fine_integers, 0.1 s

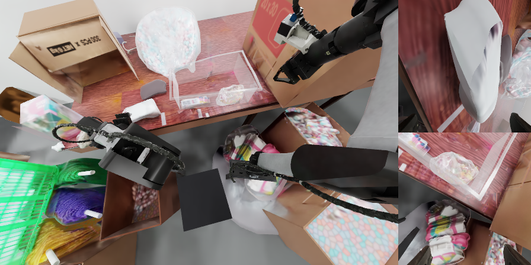R 275 -246 330, 52 17 -84, 69 -67 29, 73. L 169 387 92, 73 18 -66, 64 16 75, 93. Camera -83 -16 585, 41 9 -91, 10 -99 -5
27525,-24579,33013,26691,12547,8701,7255,16894,38720,9233,15288,19453,8814,9314

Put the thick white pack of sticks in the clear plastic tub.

27525,-24578,33012,26683,12545,8710,7130,17551,38994,8787,15253,19521,8819,9320
